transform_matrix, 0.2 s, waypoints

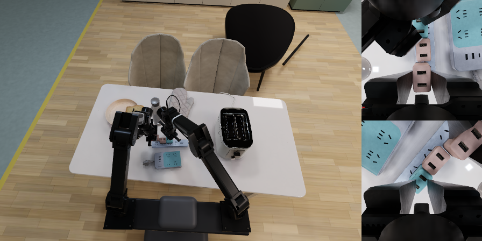R 408 69 86, -5 6 -100, 72 70 0, 17. L 405 146 89, 0 -28 -96, -100 0 0, 26. Camera -93 8 1131, 51 -1 -86, 2 -100 2
right matrix: -0.694 0.718 -0.052 0.408 0.716 0.696 0.059 0.069 0.079 0.003 -0.997 0.086; gripper: 0.017
left matrix: 0.000 -1.000 0.001 0.405 -0.961 0.000 -0.277 0.146 0.277 -0.001 -0.961 0.089; gripper: 0.026

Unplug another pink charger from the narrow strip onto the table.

right matrix: -0.689 0.721 -0.068 0.402 0.720 0.692 0.041 0.063 0.077 -0.021 -0.997 0.073; gripper: 0.016
left matrix: -0.002 -1.000 0.004 0.406 -0.960 0.001 -0.281 0.146 0.281 -0.004 -0.960 0.092; gripper: 0.000
